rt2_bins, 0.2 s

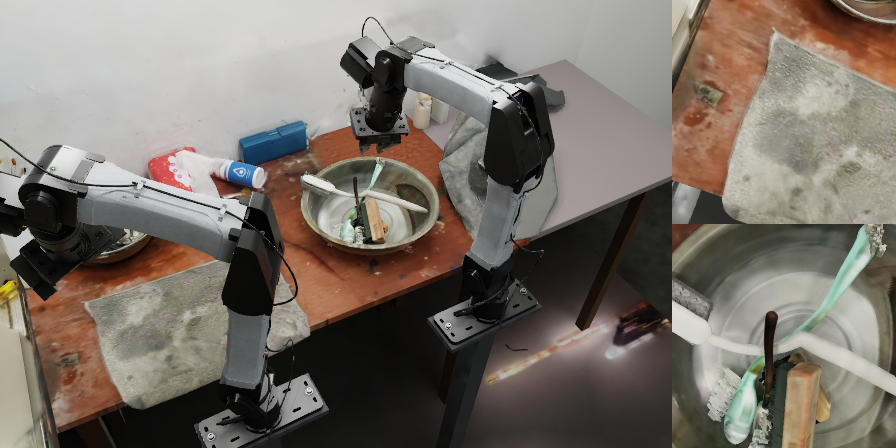R 324 -159 207, 30 0 -96, -26 -96 -8, 32. L 204 412 298, 49 0 -87, 33 -93 18, 92. Camera -526 374 1007, 62 -33 -71, -47 -88 0

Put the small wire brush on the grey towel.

0 130 134 120 129 130 124 167 124 136 128 126 126 132 0
